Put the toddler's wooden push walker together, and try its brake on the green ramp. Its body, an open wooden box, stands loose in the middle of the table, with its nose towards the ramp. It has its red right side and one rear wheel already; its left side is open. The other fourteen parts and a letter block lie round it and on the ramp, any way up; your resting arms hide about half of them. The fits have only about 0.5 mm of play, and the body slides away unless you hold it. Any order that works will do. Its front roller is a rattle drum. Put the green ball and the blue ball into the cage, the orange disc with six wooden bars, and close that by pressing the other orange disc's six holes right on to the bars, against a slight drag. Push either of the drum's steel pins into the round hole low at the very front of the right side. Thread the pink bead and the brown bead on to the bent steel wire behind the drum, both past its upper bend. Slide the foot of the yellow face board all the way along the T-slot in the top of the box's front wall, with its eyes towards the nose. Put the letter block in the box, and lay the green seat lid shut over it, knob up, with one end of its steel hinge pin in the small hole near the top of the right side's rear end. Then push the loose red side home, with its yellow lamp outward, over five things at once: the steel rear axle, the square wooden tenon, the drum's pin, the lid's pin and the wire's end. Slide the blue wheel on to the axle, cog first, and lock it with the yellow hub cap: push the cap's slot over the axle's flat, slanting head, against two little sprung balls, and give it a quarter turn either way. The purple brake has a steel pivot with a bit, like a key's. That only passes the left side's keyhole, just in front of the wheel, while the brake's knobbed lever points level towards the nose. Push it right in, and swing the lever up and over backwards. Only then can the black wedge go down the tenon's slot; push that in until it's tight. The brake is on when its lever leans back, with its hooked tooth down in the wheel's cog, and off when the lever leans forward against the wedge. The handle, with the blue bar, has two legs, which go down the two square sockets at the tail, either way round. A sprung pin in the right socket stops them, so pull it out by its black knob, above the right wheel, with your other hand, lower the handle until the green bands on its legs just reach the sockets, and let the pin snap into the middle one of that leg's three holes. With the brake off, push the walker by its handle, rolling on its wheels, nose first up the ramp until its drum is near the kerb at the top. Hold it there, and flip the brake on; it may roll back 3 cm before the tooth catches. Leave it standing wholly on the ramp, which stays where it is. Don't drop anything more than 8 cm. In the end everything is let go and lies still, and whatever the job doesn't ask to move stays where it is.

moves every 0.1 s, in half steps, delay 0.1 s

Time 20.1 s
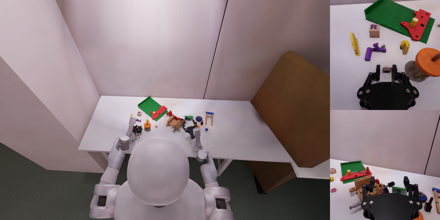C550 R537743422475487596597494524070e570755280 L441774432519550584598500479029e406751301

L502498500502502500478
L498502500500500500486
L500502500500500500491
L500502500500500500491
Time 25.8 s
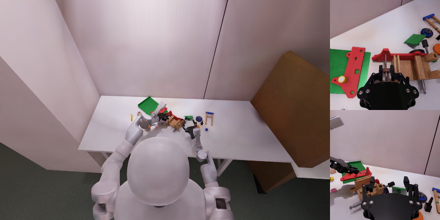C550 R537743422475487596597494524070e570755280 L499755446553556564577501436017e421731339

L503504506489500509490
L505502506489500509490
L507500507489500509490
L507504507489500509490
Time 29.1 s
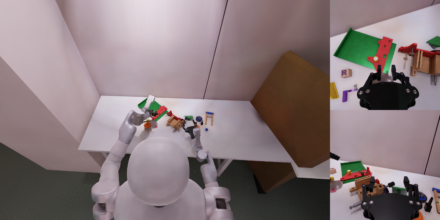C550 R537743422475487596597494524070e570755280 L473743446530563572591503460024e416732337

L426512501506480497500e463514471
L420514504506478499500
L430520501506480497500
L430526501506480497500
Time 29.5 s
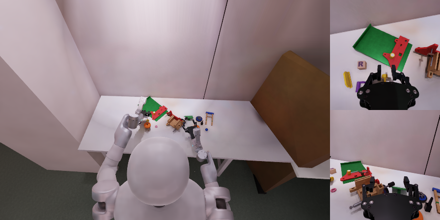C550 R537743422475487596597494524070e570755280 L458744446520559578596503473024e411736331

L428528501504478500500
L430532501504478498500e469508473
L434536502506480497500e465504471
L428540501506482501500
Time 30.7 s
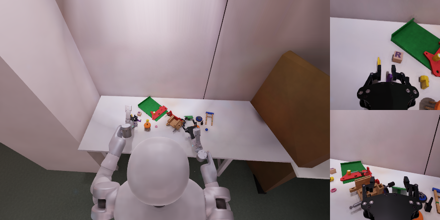C550 R537743422475487596597494524070e570755280 L429761448495550586600500506024e405742319

L482514500
L484512500500494500500
L484512500
L488512499502496498500
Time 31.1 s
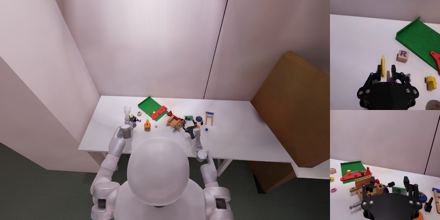C550 R537743422475487596597494524070e570755280 L426763448493550586600500508024e405743318

L490510499
L492508499
L494504499
L494502499
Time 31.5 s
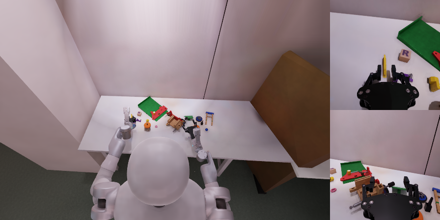C550 R537743422475487596597494524070e570755280 L425764448492550586600499509024e405743317

L496500500
L496500500
L496500500
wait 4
L497510514
L495516529
L499516530
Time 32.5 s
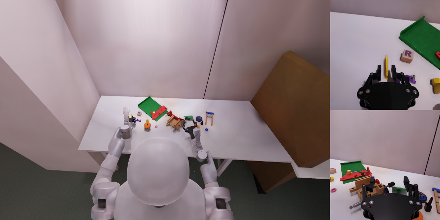C550 R537743422475487596597494524070e570755280 L423766450492550586599499510024e405743318

L502506520
L504506516
L504506518
L504506516
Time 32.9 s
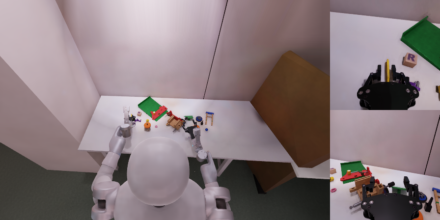C550 R537743422475487596597494524070e570755280 L423768454491550586599499510024e406741321

L503504514
L503504512
L505504512
L505504514
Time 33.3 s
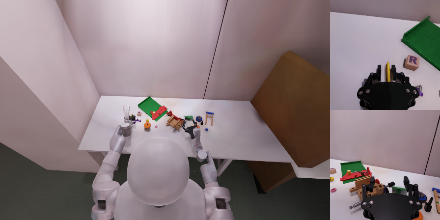C550 R537743422475487596597494524070e570755280 L422770457491550586599499510024e407740323

L505502510
L505500506
L504498502
L506498501500502498475
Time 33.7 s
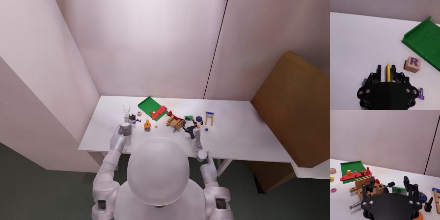C550 R537743422475487596597494524070e570755280 L422770458491550586599499510024e408740324

L506498501500502498475
L502498502500502500487
hold
hold
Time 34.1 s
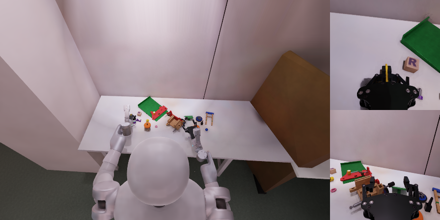C550 R537743422475487596597494524070e570755280 L423770458493550587600499509004e408740324

hold
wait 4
R498506502496492498490 L502476500
R496510504491482495490 L502452498
R501514508487476491484 L520434496502506500496
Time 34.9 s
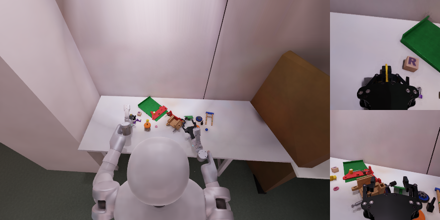C550 R536744422468491594595494531062e572753281 L423766458493551586600499509004e407739325

R501516510485472491490 L535438491502512500496
R501514512487474491485 L551446485502516500496
R503512512489480493490 L557452482502518500496
R501510510491482493494 L556458480502518500496
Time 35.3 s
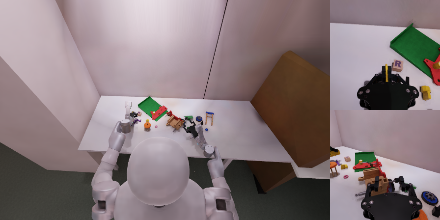C550 R535748423453501588588493547046e579750286 L431757455500550586600499500004e405738325

R497512508489480493492 L558462480502518500496
R499512508489480493492 L562464480502520500496
R499510508489480495495 L562468480500518500496
R499512508489480495500 L562472478500518500496
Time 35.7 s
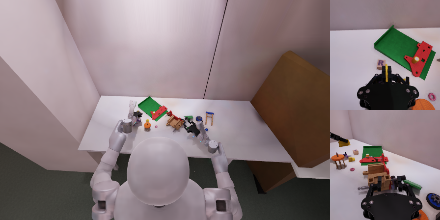C550 R534751424440509580580494560036e584747292 L443750451512550586599499487005e404738325

R499510510489480493500 L570474477502520500496
R501510510491482493500 L570478477502520500496
R501506508493484495500 L568484477502518500496
R501506506494486497500 L570488475500520500496
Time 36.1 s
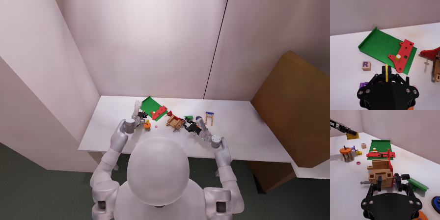C550 R533753425430518569570495571036e587743300 L456746447523550584597500474005e405737326

R501504506494490497500 L572490475500520500496
R501502506496494498500 L570494477502520498496
L574500475502522498496
L568502475500520500496
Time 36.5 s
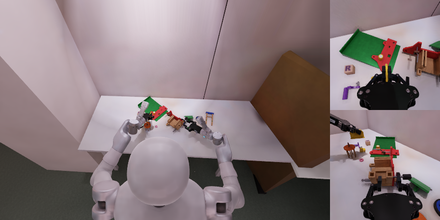C550 R533754426426521564565497576036e588741304 L470746442535550579592499460005e405736327

L568506477500518500496
L570512477502520500496
L568518475502520500496e499490510
L556522480500518500496e499490510
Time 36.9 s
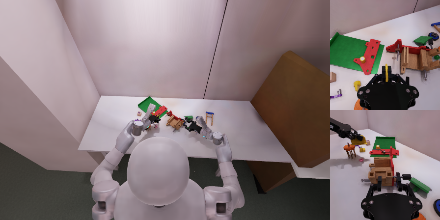C550 R533754426426521564565497576036e588741304 L483748437546550574585499448005e406736328

L545520486500514502496
L537518488500512500496
L537512486500510498496
L525512491500508500496
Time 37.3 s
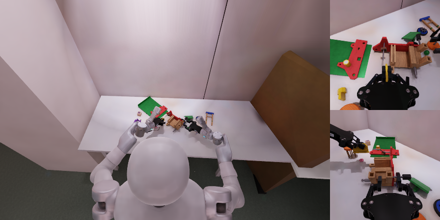C550 R533754426426521564565497576036e588741304 L492752433553550569579500439005e407735330

L518506494
L512504501
L514506503
L516508502502504500496
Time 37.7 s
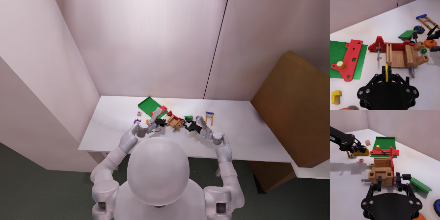C550 R533754426426521564565497576036e588741304 L495754433555550567578500437005e407735330

L515508505
L513506505
L514506503500502498496
L510502501
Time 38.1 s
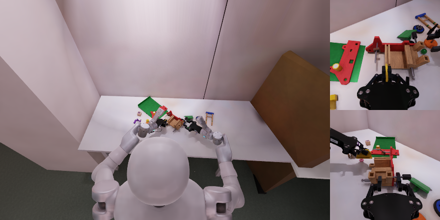C550 R533754426426521564565497576036e588741304 L497756433556550566577500436005e409734331

L506500499
L504498500
L504498500
L504498500
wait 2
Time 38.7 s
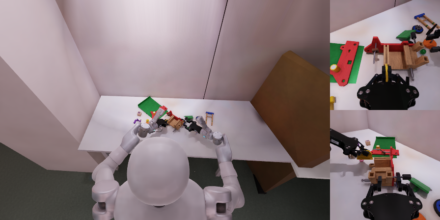C550 R533754426426521564565497576036e588741304 L498756433556550566576500435005e409734331

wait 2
R491504509
R483508516
R481508516502500502500
R485506515
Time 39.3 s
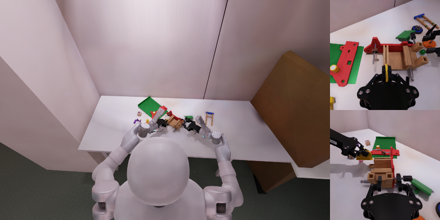C550 R531755428426521564565497576036e586741306 L499756433556550566576500435005e409734331

R487508513
R487504511
R491504509
R493502509
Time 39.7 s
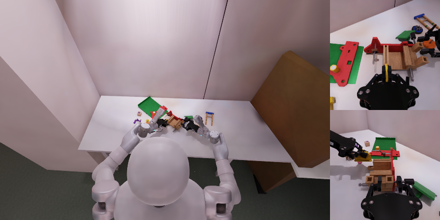C550 R529756430426520564565497576036e584741308 L499756433556550566576500435005e409734331

R493502509
R493502507500500500472
R496502502500500500472
R500500500500500500483
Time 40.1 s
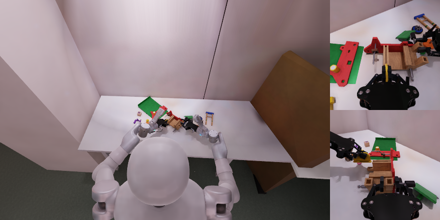C550 R528757431426520564565497576022e583741310 L499756433556550566576500435005e409734331

R500500500500500500491
R500500500500500500491
R500500500500500500491
R500500502496500500490
R501498506492500503490
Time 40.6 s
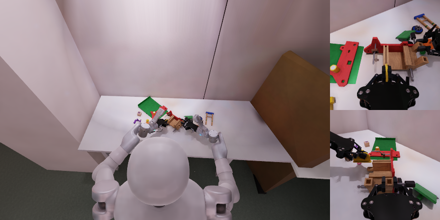C550 R528757431426520564565497576018e583741310 L499756433556550566576500435005e409734331

R500498504494500503490
hold
hold
hold
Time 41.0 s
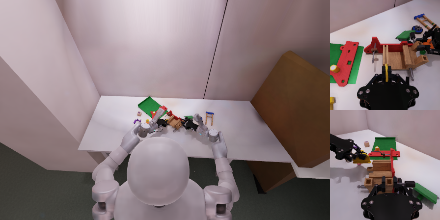C550 R528756432425521563565500576018e583740311 L499756433556550566576500435005e409734331

hold
hold
L500500502
L500498504
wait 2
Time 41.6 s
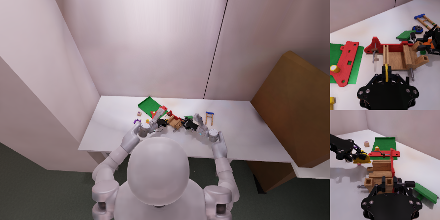C550 R528756432426521563565500576018e583740311 L499756434556550566576500435005e410734332

L504500504
L507500507
L509500509
L507498509
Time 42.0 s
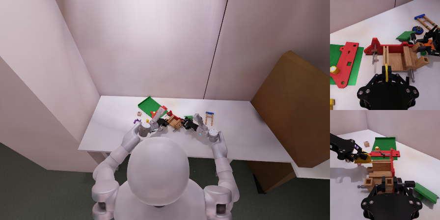C550 R528756432426521563565500576018e583740311 L499756435556550566576500435005e410734332

L507498509
L509498511
L507496507
L506496501
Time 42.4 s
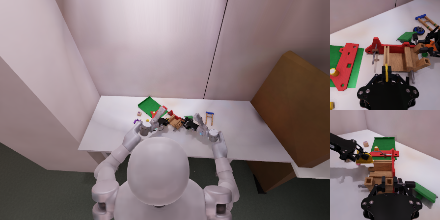C550 R528756432426521564565500576019e583740311 L500757436556550566576500435005e412734333

R496500498 L504496500
L504496500
L504496500
L504496500
L504496500
L504496500
L504496500
L504496500
L504496500
L504496500
L504496500
L500496496
L495496490
L495496488
L493498489
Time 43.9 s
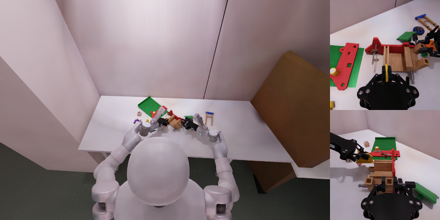C550 R528756432425521563565500576019e583740311 L500756436556550566576500435005e411734333

L489500489
R504500502 L487502489
R506500503 L489504493
R506500503 L492506497
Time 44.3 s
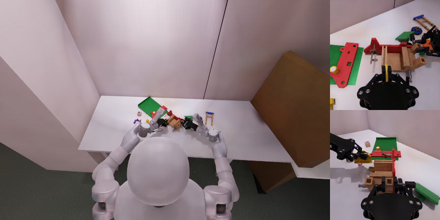C550 R527756432425521563564500577019e583740311 L499756434557549566576500435005e410734332

R506500503 L494504499
R506500501 L494504501
R506500501 L494504501
R504500502 L494504501
L496504500
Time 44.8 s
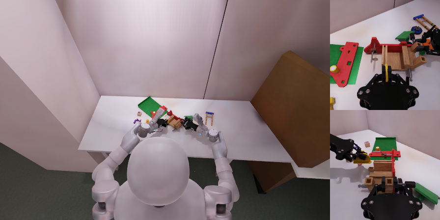C550 R527756432425521563564500576019e583740311 L499756433557549566576500435005e409734331

hold
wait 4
L498500502498502498496
L499500506498504498496
L497496510500504498496
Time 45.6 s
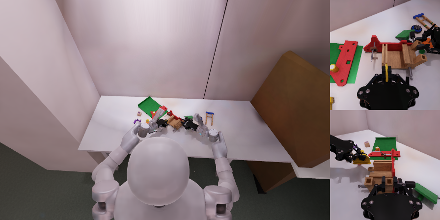C550 R528756432425521563565500576019e583740311 L498757433557550565576499434005e409734331

L501496508
L500498504
hold
L504498500
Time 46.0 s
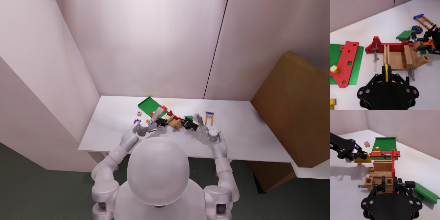C550 R528756432425521563565500576019e583740311 L498756435558550564575498434005e409733332

L504498500
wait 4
L504500500500502500496
L504500502
hold
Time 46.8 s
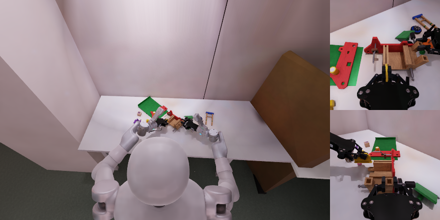C550 R528756432425521563565500576019e583740311 L498756435559550564574498433005e409733333

hold
L504500504
L507500505
L509498507
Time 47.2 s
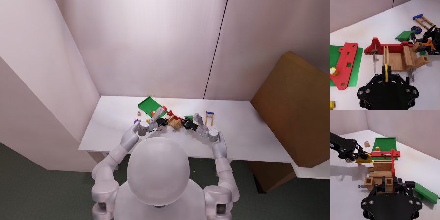C550 R528756432425521563565500576019e583740311 L499756435559550564574498433005e409733333

L509500509
L509500509
R496500496 L509498509
R494500497 L507498505
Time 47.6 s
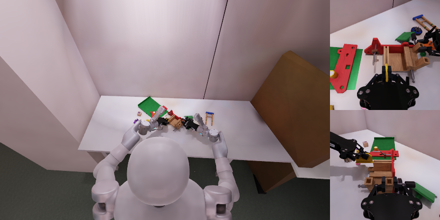C550 R529756433426521564566500575019e583740311 L500757437559550563574498433005e411732334

R491500495 L504498504
R491500495 L502496502
R491500495 L502496502
R491500495 L502496502
R491500495 L502496502
R492500497 L502496502
R492500497 L502496502
R491500495 L502496502
R492500497 L502496502
R492500497 L502496502
R494500497 L502496502
R494500497 L502496502
R492500497 L498498496
R492500497 L495498490
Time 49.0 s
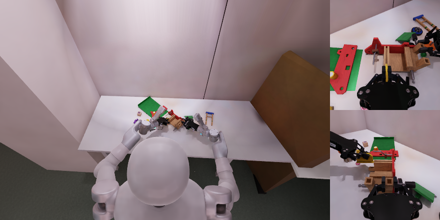C550 R529756433426521564566500576019e583740311 L500757437559550563574498433005e411732335

R494500497 L493498489
L493498489
L493498489
R504500502 L493498489
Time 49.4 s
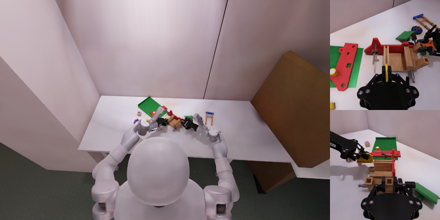C550 R527756432425521563564500577019e583740311 L499756435559550564574498433005e410733333

R506500503 L493502493
R506500503 L496502496
R506500503
R504500504
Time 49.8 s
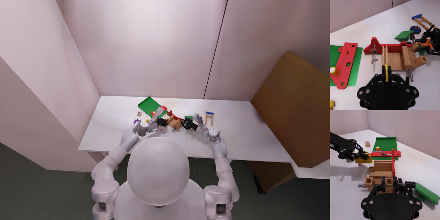C550 R527756432425521563564500577019e583740311 L498756434559549564574498433005e409733332

R504500504
R504500502
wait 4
L500502504500502498496
L503502508500504498496
L499502508
L501498506
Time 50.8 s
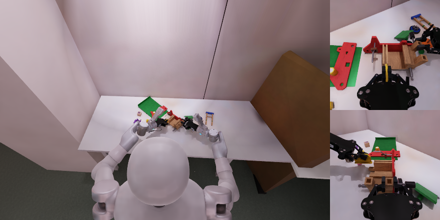C550 R528756432425521563565500576019e583740311 L498757435561549562573497432005e409733333

hold
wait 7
L502498500
hold
hold
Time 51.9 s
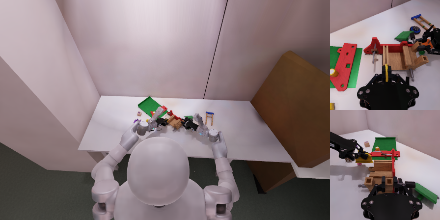C550 R528756432425521563565500576019e583740311 L499756435561549563573497431005e409732333

L502500504
L507500507
L509500507
L509500507
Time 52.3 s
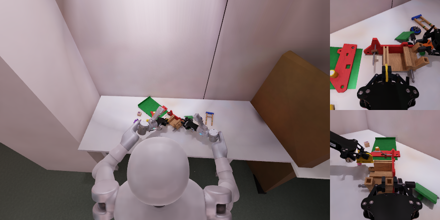C550 R528756432426521563565500576019e583740311 L499757436560549563573497432005e410732334

L509500509
R496500498 L511498509
R492500497 L507498507
R494500497 L504494504
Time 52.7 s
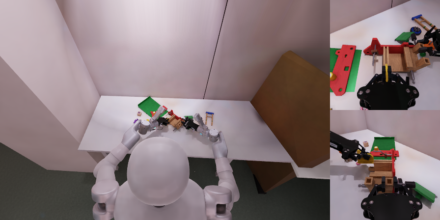C550 R528756432426521564565500576019e583740311 L501757437561550562573497431005e411732335

L500494502
L502494502
L502494502
L502496500
L502496500
L502496500
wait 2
L507496505502500500508
L511494511
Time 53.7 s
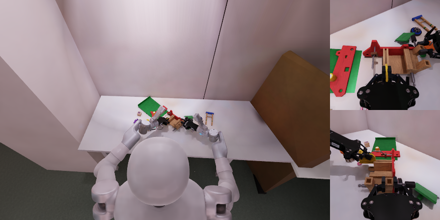C550 R528756432425521563565500576019e583740311 L501757438560549563573498432005e412732336

L518494518
L520496522
L523498526
L523500526
